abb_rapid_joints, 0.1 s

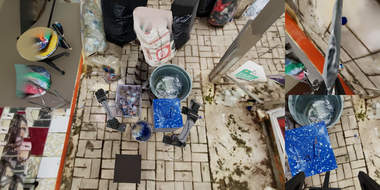R joints -12 76 99 -85 -5 -13, 271 -349 305, 48 1 -88, 3 -100 1, 92. L joints 43 155 76 26 -18 84, 331 688 -200, 21 61 -77, -53 -59 -61, 13. Camera -233 -45 1748, 35 9 -93, 26 -97 0
T_ROB_R: MoveAbsJ [-12.4,75.5,98.7,-84.7,-5.5,-12.5], vmax, fine, tool0;
T_ROB_R: g_MoveTo 92.0;
T_ROB_L: MoveAbsJ [42.7,155.4,76.1,26.0,-17.9,84.4], vmax, fine, tool0;
T_ROB_L: g_MoveTo 12.9;

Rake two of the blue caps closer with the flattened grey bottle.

T_ROB_L: MoveAbsJ [43.2,151.5,65.3,32.3,-17.5,84.7], vmax, fine, tool0;
T_ROB_L: g_MoveTo 0.0;
